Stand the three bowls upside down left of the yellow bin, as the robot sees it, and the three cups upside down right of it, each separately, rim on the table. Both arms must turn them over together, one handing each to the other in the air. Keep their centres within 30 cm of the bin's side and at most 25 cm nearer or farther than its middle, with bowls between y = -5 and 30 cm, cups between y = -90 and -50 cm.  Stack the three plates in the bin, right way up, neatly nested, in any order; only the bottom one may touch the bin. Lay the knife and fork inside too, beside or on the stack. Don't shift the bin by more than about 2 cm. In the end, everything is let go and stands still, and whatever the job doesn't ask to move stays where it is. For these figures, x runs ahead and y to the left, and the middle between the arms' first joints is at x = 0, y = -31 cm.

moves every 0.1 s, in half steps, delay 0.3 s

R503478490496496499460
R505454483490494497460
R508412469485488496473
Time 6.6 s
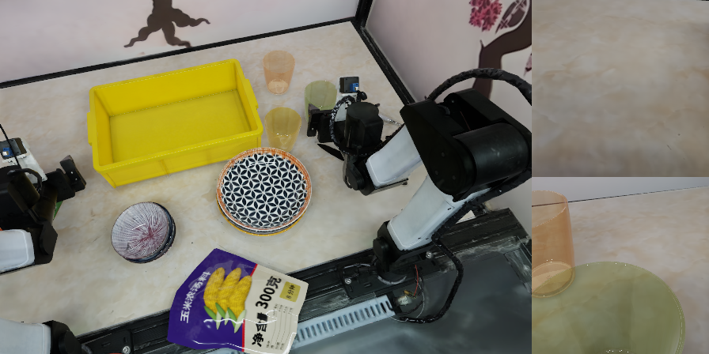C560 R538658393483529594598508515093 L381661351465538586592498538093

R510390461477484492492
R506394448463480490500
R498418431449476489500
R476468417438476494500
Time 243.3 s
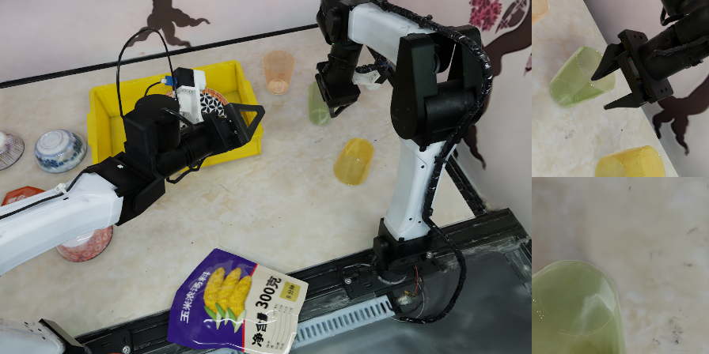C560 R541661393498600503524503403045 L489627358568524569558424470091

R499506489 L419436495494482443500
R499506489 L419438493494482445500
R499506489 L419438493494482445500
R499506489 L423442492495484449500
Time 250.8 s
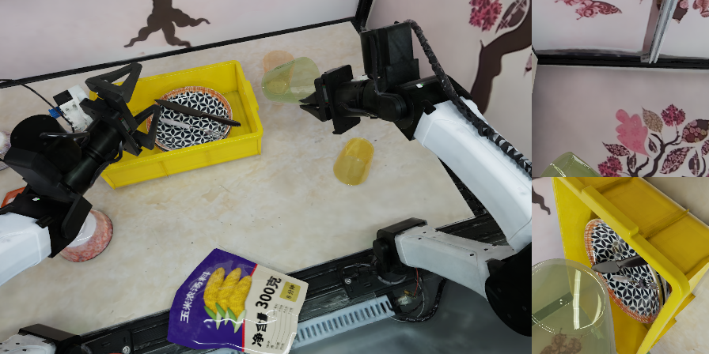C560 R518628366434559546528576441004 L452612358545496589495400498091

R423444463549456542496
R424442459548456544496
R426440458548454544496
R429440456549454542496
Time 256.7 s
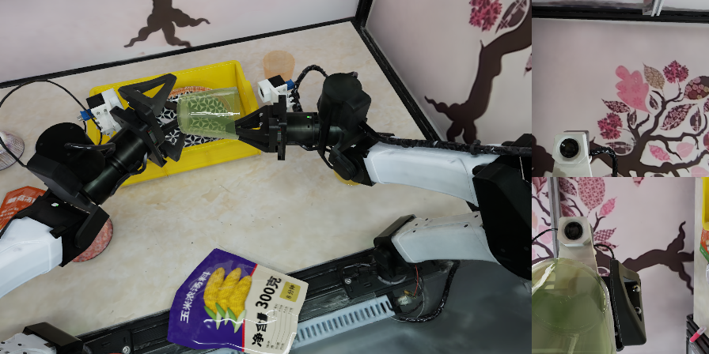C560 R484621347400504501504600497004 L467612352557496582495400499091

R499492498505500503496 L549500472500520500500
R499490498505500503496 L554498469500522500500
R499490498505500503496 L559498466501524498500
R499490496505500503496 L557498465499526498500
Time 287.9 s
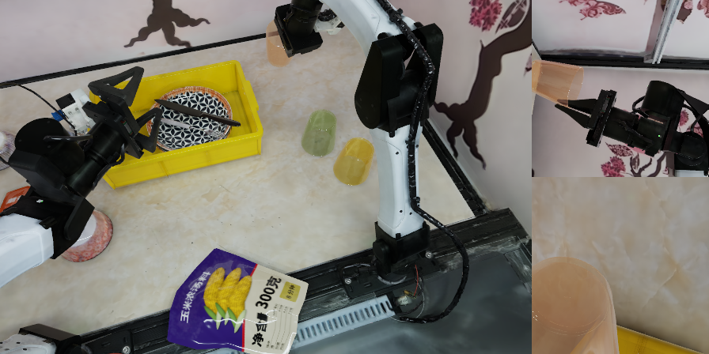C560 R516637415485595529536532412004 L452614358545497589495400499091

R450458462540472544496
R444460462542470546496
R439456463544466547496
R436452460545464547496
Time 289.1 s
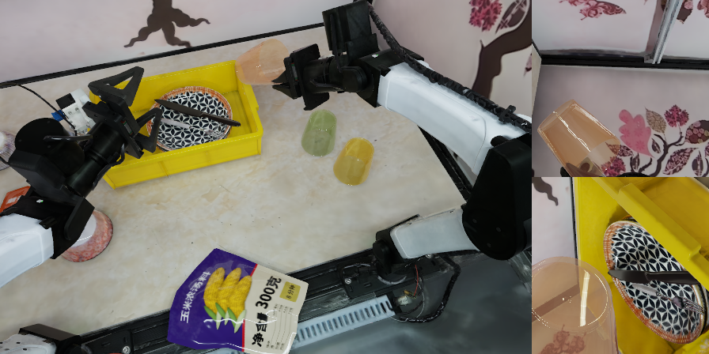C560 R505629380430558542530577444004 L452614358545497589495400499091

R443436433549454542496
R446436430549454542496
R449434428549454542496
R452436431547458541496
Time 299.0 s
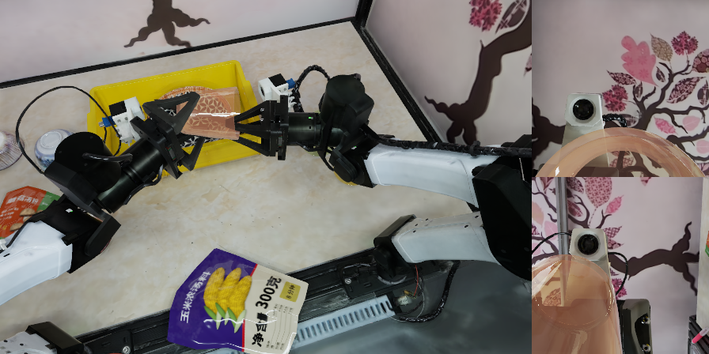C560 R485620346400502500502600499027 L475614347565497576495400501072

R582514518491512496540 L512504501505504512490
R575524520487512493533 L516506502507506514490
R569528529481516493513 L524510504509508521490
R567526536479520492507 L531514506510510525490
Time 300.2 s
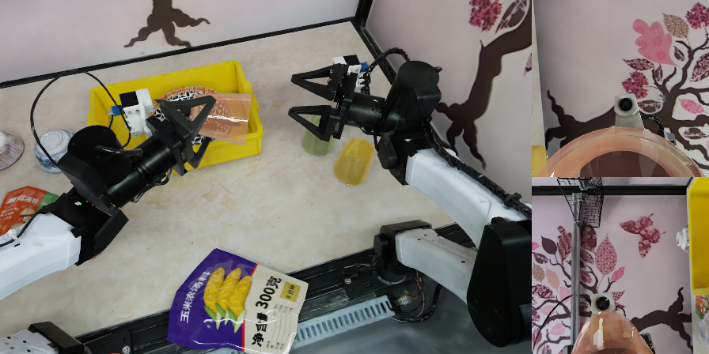C560 R514615362405503530502600498079 L480616348569501572512401490072

R565494552483528502500 L540518506510516534490
R549500540485520500500 L534516503507514527490
R547504541485520502500 L535518501509514529490
R553506549483524502500 L537520501508514531490
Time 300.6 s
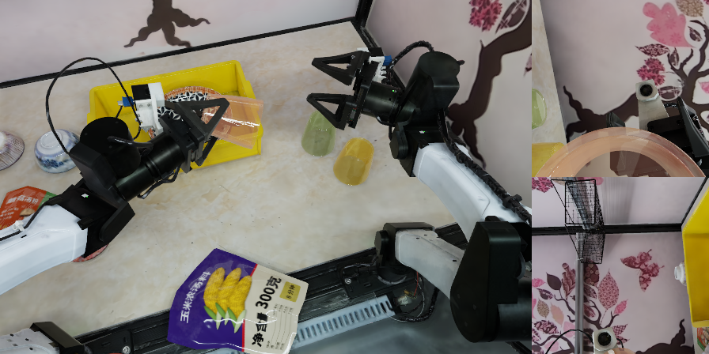C560 R523613369410504543502600496079 L483617349572506569523404484072

R567502559485530502500 L542520505512514534490
R553504549487524503500 L534516505509512527490
R553504549487526503500 L532518504509512529490
R558504553485528502500 L532520504508512531490
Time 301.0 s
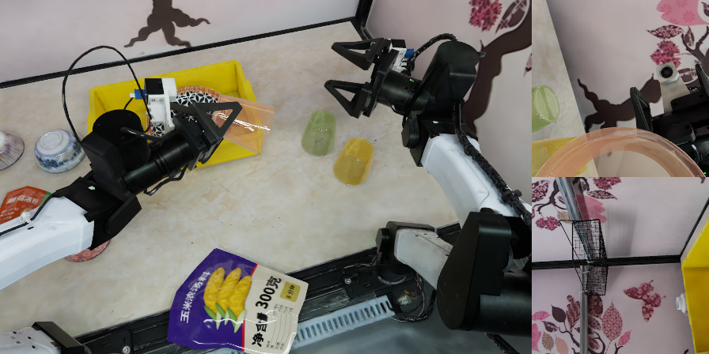C560 R532610376416505553501600493079 L487619349574511566533408478072

R572498563485532502500 L538518504510514534490
R559502551487528503500 L532518502507512529490
R557508550487528503500 L532522502508512531490
R561508551487530503500 L534524505508514533490
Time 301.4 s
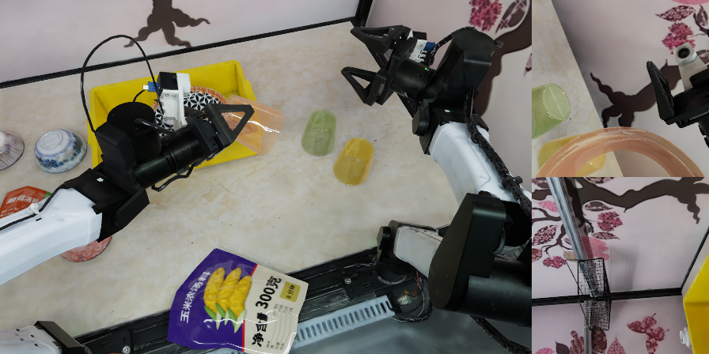C560 R541608383423506564500600491079 L491620350576516563542414471072

R573502561487532503500 L538524506509514536490
R577500562487534503500 L542526505514516541490
R572504558487532503500 L547530504516518548490
R549510540489524503500 L548534506517518552490
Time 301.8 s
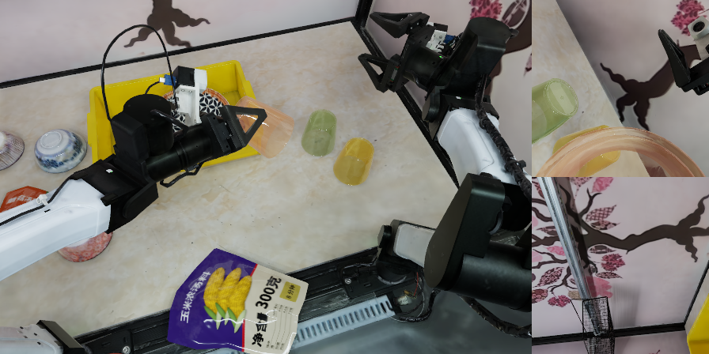C560 R550606390433508574499599488079 L495621350577522560550421464072

R531514525491514504500 L548538506519518555490
R515516512491508504500 L544540507518518557490
R512516509493506504500 L544544507518516557490
R510514509493504504500 L542544507518516557490
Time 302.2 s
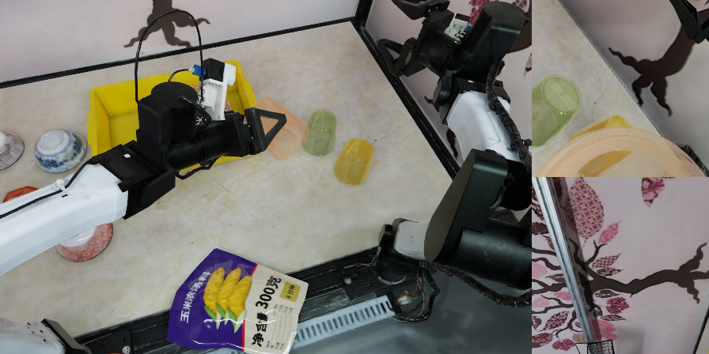C560 R558605397443510582497599486079 L503622351577530556559435452072

R510514509493504504500 L540548506518516558490
R511514507493504504500 L540552506518518558490
R508514508493504504500 L537556508518518558490
R508512508493504504500 L539570508518518558490
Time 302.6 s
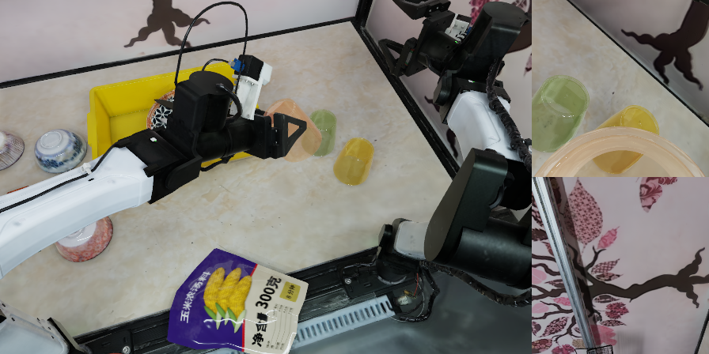C560 R559605398444510582497599486079 L511624352574541553567455441072

R509512506493504504500 L539582508518516558490
R509514506493504504500 L531598508513514551490
R509512506493502504500 L521606508510510542490
R509512506493502504500 L514606510508506533490
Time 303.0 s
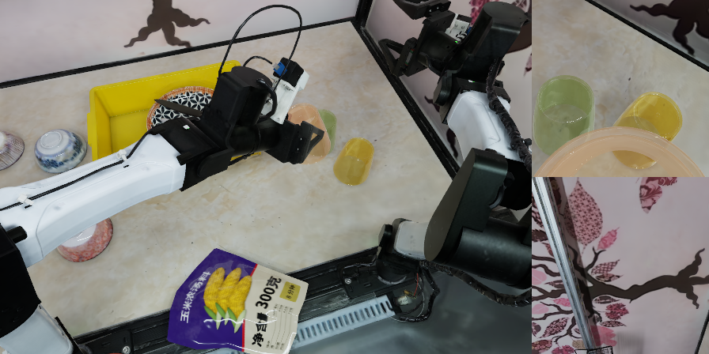C560 R559605398445510583497599486079 L519629354568552551569478431072

R509512506493502504500 L511602513506504522490
R509512506493502504500 L511596513505502514490
R509512506495502505500 L508590510504502509490
R505510505495502503500 L506566508502500507490
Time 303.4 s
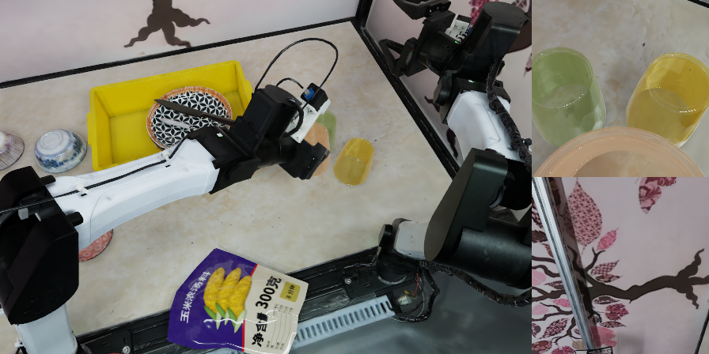C560 R559605398445511583497599485079 L523643355561561550567493426072

R503508505 L507554506502500507490
R503508505 L507546504
R503508503 L505550503
R503508503 L502554499498502506490
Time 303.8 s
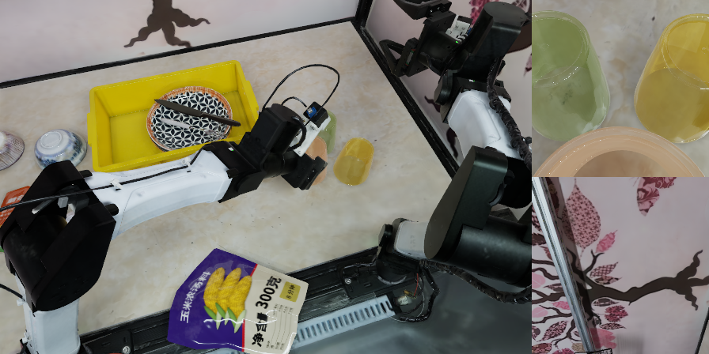C560 R560606398445511583497599485079 L524654356560562551567496426072

R503508503 L499554498498502508490
R503508505 L499548498498502508490
R503508505 L501544498498502508490
R503508503 L501546498498502508490
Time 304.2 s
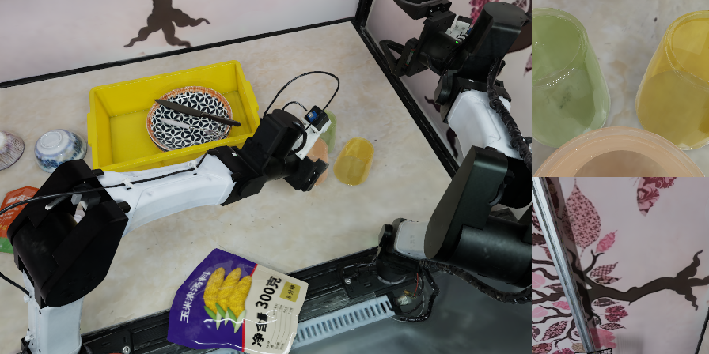C560 R560606398445511583497599485079 L525657357560561552567497426072

R503506503 L499550498498502508490
R503506503 L497550495496500507490
R503506503 L497544495496500507490
R503506503 L497536495496500507490
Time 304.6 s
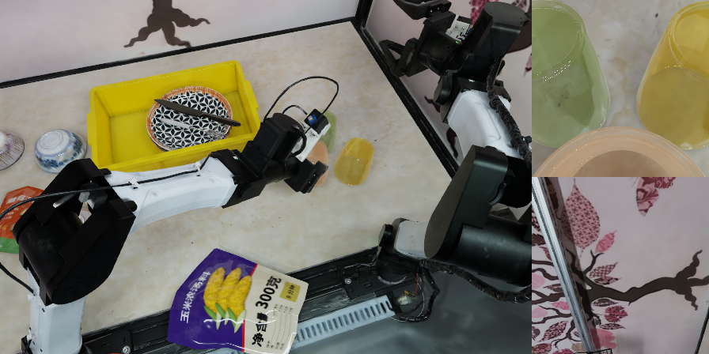C560 R560606398445511583497599484079 L525660358561560552567497426072

R503506503 L499530496496500507490
R501506502 L497530495496500507490
R501504502 L497532495496500507490
L497532495496500507490
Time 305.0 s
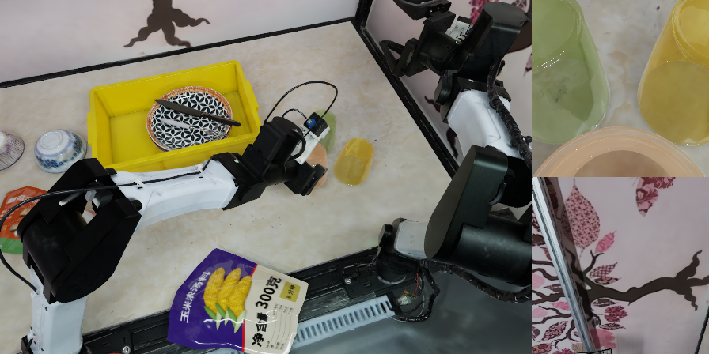C560 R560606398445511583496599484079 L525662358560560552567497426072

L497532495496500507490
L497532495496500509490
L495532495496500509490
L495530495496500507490
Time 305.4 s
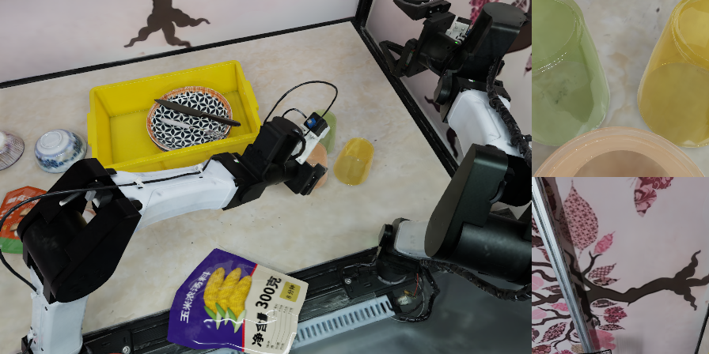C560 R560606398445512583496599484079 L525661358561560552567497426072

L497524495496500507490
L497522495496500507490
L497522495496502507490
L497522495496502507490
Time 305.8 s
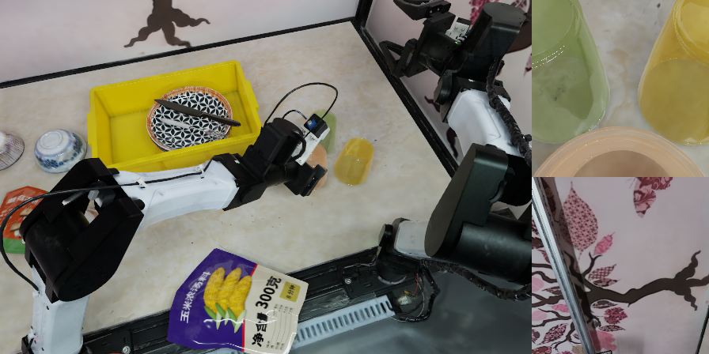C560 R560607399446512583496598483079 L525663358560561552567497426072

L497522495496500507490
L497522495496500507490
L497522495496502507490
L497522495496500507490
L497522495496500507490
L497522495496500507490
L497522495496500507490
L497522495496500507490
L497520495497502505490
L497514497
L496506499
L497506497
L497506497499500504521
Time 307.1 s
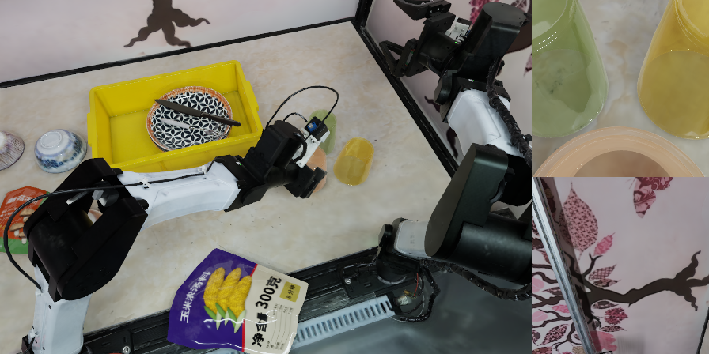C560 R560607399446512583495598483079 L525664357559562552567498426072

L497506497499500504521
L497506497499500504519
L497506497
L489484493
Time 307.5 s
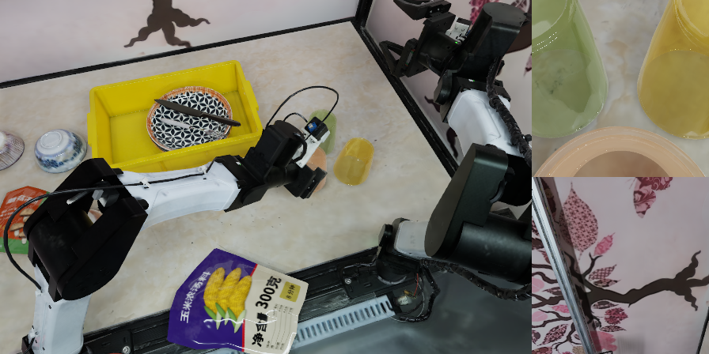C560 R560607399446512583495598483079 L525664357559562552567498426081

L483462487
L475420479
L468376473
L459338466
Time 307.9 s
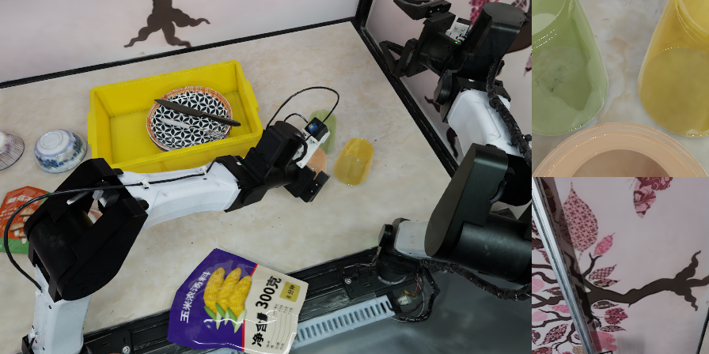C560 R560607399446512583495598483079 L525665357559563551567498426091

L452326462503500495500
L428352458503496497500
L407378453500492500500
L397422452498488501500
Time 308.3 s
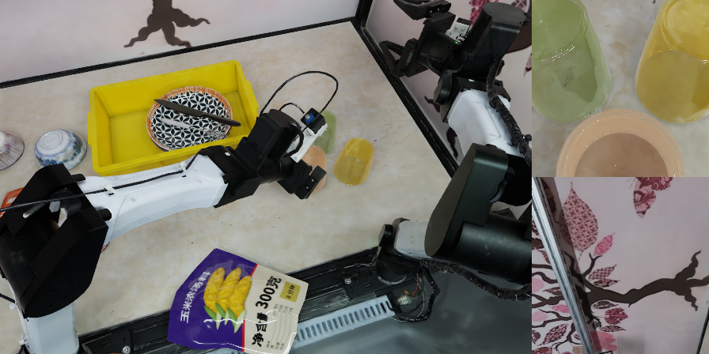C560 R560607399446512583495598483079 L521652353558564551567499426091

L389462458495486503500
L389490465495484503500
L421500477495488503500
L425492478498488499500
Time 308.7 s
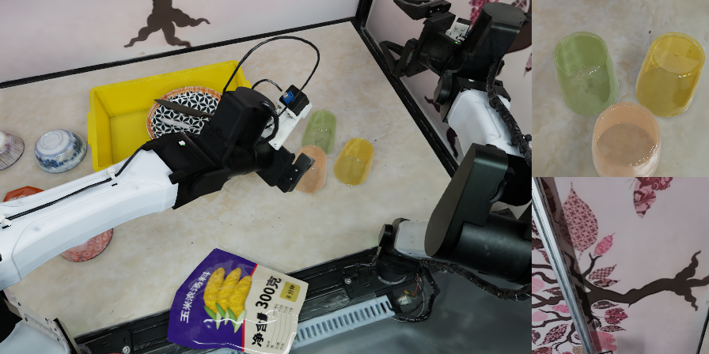C560 R560607399446512583495598483079 L510632346559561554568499427091

L423484478499486498500
L406484471499484496500
L427480481501486496500
L427482479501486496500
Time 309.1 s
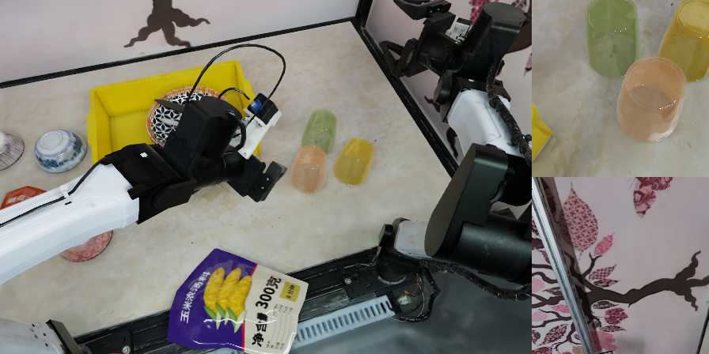C560 R560607399446512583495598483079 L498634342554564555572500430091

L424490476499486498500
L405498469499484498500
L426492476499486498500
L431492478499488498500
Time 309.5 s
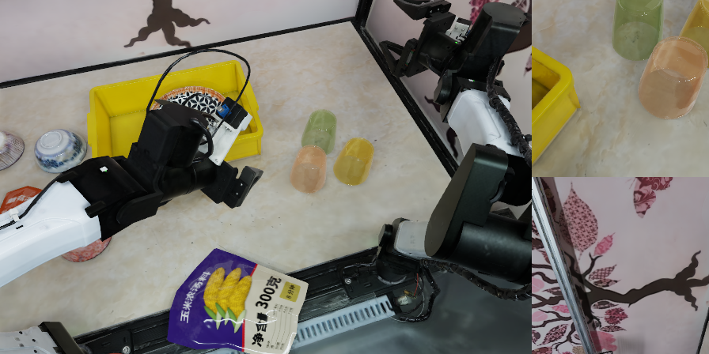C560 R560607399446512583495598483079 L487632338551563559576500435091

L440494478499490498500
L432504476496488499500
L439500473496490499500
L454498479497494497500
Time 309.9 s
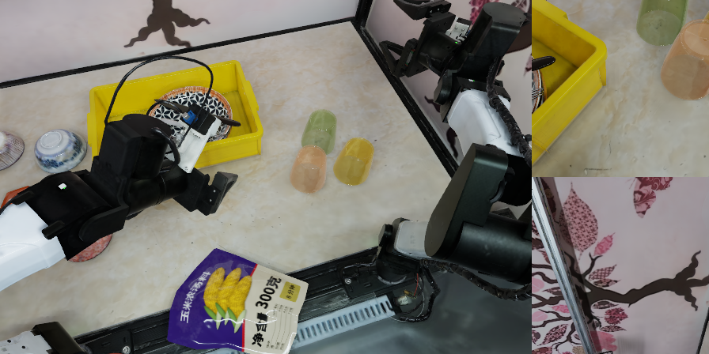C560 R560607399446512583495598483079 L476630335548562562580500440091

L461502482496496499500
L468506481
L472506480496498499500
L476504481
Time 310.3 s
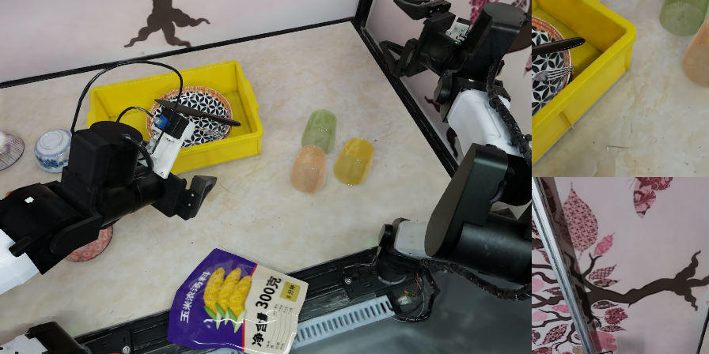C560 R560607399446512583495598483079 L467630333544562565583499444091

L477502484
L477502484499500498500
L477502484
L484504483
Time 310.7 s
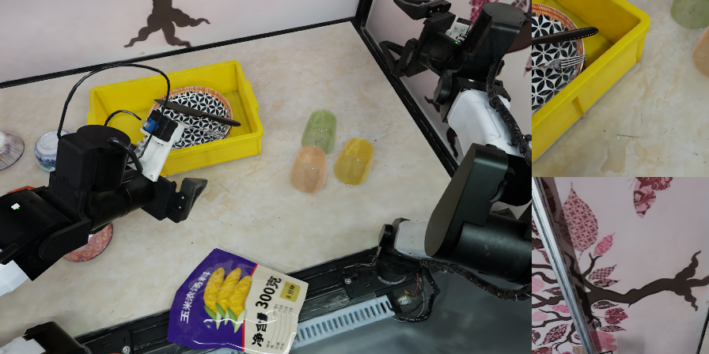C560 R560607399446512583495598483079 L463630332542562566584500446091

L489502487
L495504488
L495504488
L495504488
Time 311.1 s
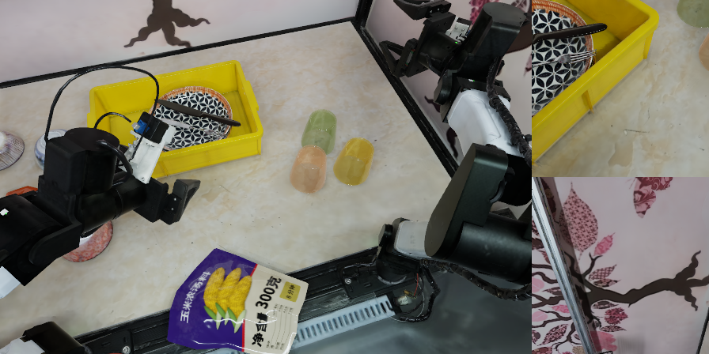C560 R560607399446512583495598483079 L461630331542562567585500447091

L494504490
L494502490
L496502491
L496502491
L496502491
L497502489
L497502489
L496502491
L496502491
L496502491
L496500491
L497502489
L496500491
L496502491
L498502493
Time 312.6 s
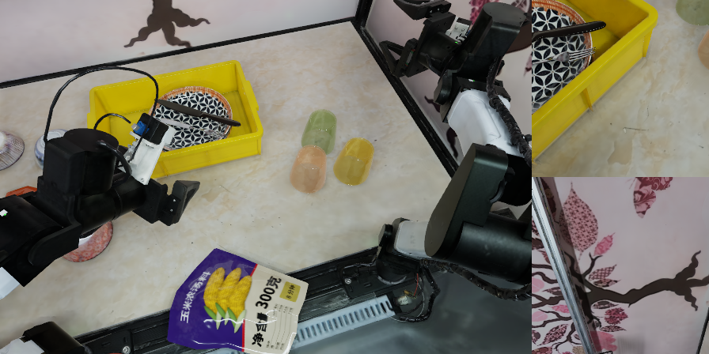C560 R560607399446512583495598483079 L461630331542562566585499447091

L498502493
L498500493
L498500493
L498500493
L498500493
L498500493
L497500495
L497502497
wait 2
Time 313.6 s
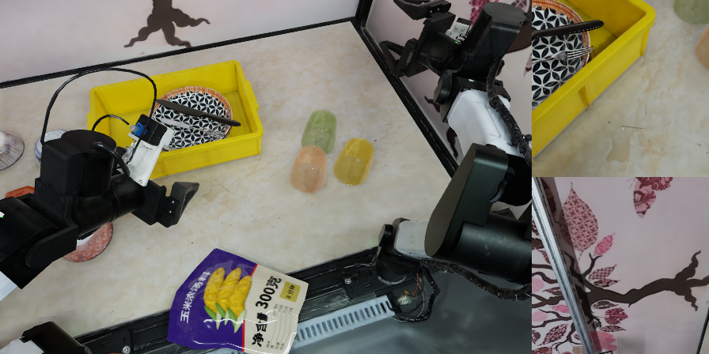C560 R560607399446512583495598483079 L460630330543562566584499446091

hold
hold
hold
hold
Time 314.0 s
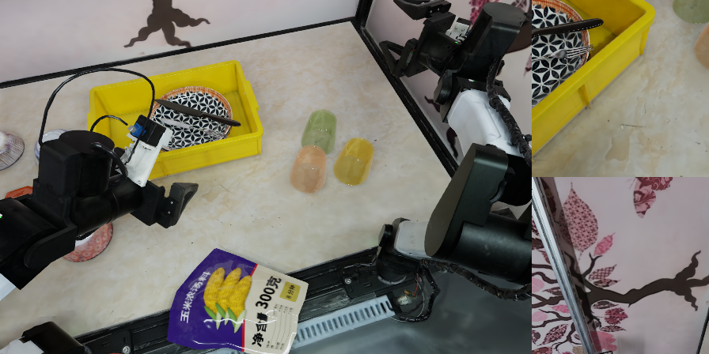C560 R560607399446512583495598483079 L460630330543562566584498446091

hold
hold
hold
hold
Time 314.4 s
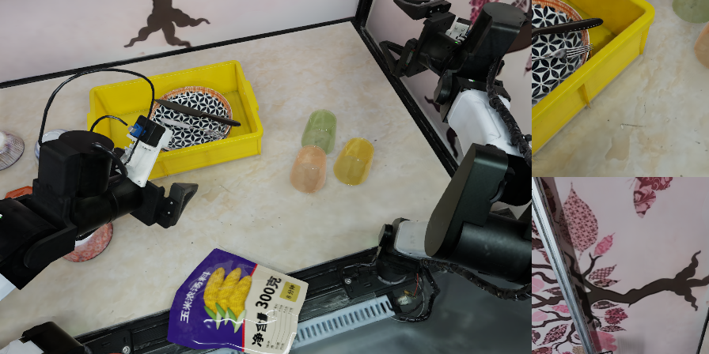C560 R560607399446512583495598483079 L460630330543562565584498446091

hold
hold
hold
hold
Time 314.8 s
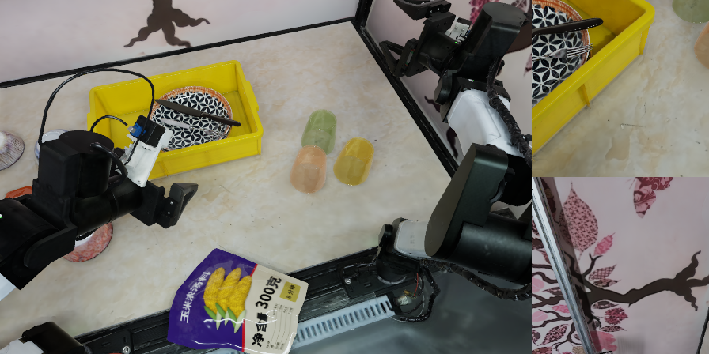C560 R560607399446512583495598483079 L460630330543562565584498446091

done
